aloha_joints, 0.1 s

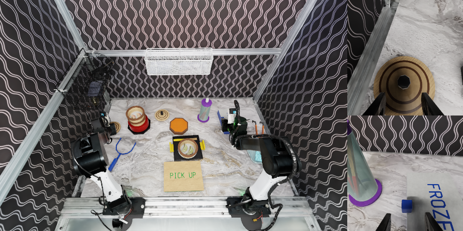R joints 4 101 42 37 -2 0, 465 -269 97, 92 9 -38, 10 -100 -1, 39. L joints 24 106 54 11 9 7, 440 470 54, 74 16 -65, 22 -98 0, 44. Camera -124 53 879, 62 1 -78, 0 -100 -1
[0.415, 1.846, 0.939, 0.197, 0.158, 0.114, 0.48, 0.074, 1.764, 0.724, 0.647, -0.031, -0.007, 0.42]

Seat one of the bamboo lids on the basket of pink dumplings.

[0.401, 1.939, 0.992, 0.251, 0.145, 0.104, 0.47, 0.074, 1.764, 0.724, 0.647, -0.031, -0.007, 0.43]
